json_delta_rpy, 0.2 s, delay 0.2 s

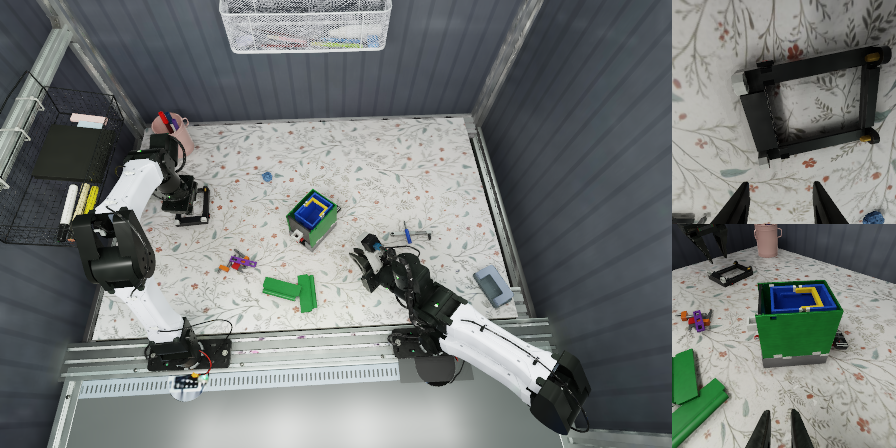R 196 -119 135, 68 64 -35, 69 -73 0, 14. L 387 327 83, 13 0 -99, 99 -10 13, 41. Camera -146 -48 965, 46 -3 -89, -5 -100 0

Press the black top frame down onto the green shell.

{"right": {"grip": 0.14}, "left": {"position": {"x": 0.1, "y": 3.7, "z": -4.5}, "rotation": {"roll": 0.2, "pitch": 0.7, "yaw": 1.7}, "grip": 0.45}}
